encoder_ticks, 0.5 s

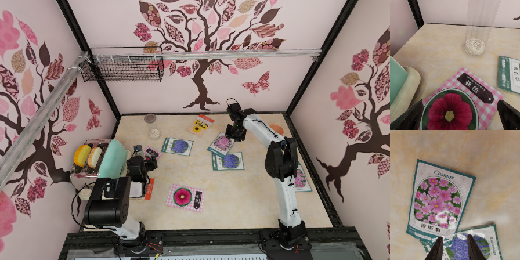R joints 19 132 120 -65 1 37, 475 -144 82, 20 5 -98, -31 -94 -12, 31. L joints 1 91 21 46 -7 -4, 381 335 68, 90 16 -42, 17 -99 0, 94. Camera -119 67 888, 64 -1 -77, -2 -100 -1
2263,3552,3412,1305,2057,2473,31,2061,3085,2287,2568,1965,2000,94

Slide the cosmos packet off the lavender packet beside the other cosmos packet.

2294,3656,3536,1256,2083,2337,24,2061,3085,2287,2568,1965,2000,94
